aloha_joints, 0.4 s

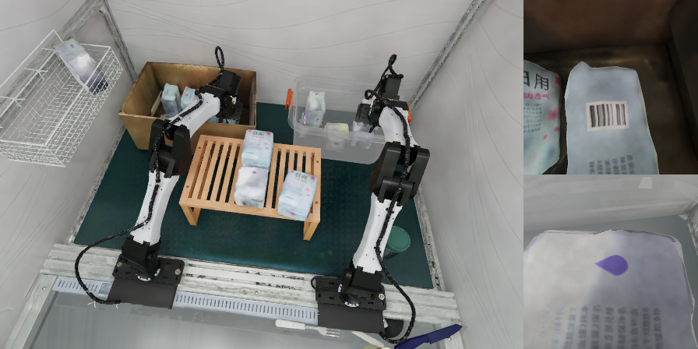R joints -7 134 119 -36 2 1, 603 -376 130, 63 -10 -77, -14 -99 2, 74. L joints -16 144 131 -44 -9 -9, 600 150 82, 56 0 -83, -6 -100 -4, 45. Camera -167 -34 879, 53 3 -85, 11 -99 3
[-0.282, 2.522, 2.280, -0.760, -0.160, -0.164, 0.49, -0.122, 2.333, 2.081, -0.631, 0.026, 0.010, 0.80]

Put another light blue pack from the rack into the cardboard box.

[-0.273, 2.537, 2.243, -0.661, -0.111, -0.154, 0.37, -0.124, 2.349, 1.998, -0.550, 0.009, -0.001, 0.70]
